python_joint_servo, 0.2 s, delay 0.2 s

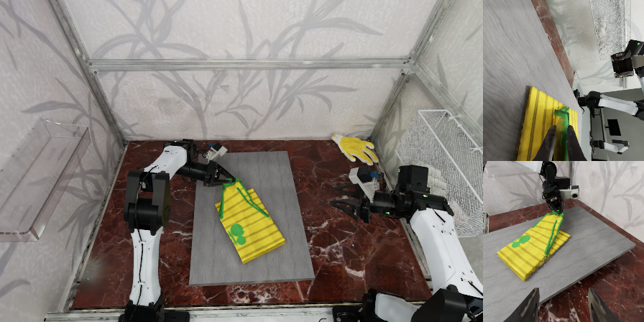R joints -12 65 55 -50 -66 -57, 265 -216 263, 43 83 -35, 88 -47 -2, 49. L joints -8 131 105 -69 76 23, 401 83 166, -15 -96 -24, -35 -18 92, 12. Camera -145 65 897, 65 -2 -76, -2 -100 0
right.servo_j([-0.212, 1.140, 0.959, -0.866, -1.158, -0.990])
right.gripper.move(0.049)
left.servo_j([-0.148, 2.284, 1.829, -1.207, 1.329, 0.410])
left.gripper.move(0.012)

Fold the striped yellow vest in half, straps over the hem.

right.gripper.move(0.050)
left.servo_j([-0.131, 2.322, 1.816, -1.240, 1.378, 0.452])
left.gripper.move(0.000)
